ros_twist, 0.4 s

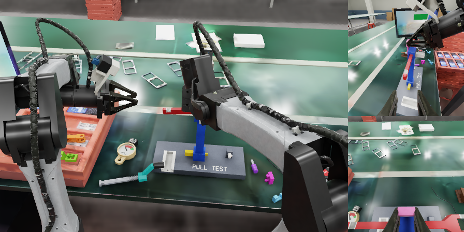R 390 -55 256, 87 -1 -50, 0 -100 1, 21. L 357 127 256, 25 -95 -17, -97 -26 0, 30. Camera -262 -45 730, 76 8 -64, 10 -99 0

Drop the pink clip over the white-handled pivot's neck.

right_twist: {linear: {x: 0.002, y: 0.000, z: -0.014}, angular: {x: 0.00, y: 0.00, z: 0.00}}
right_gripper: {position: 0.000}
left_twist: {linear: {x: 0.000, y: 0.000, z: 0.000}, angular: {x: 0.00, y: 0.00, z: 0.00}}
left_gripper: {position: 0.030}
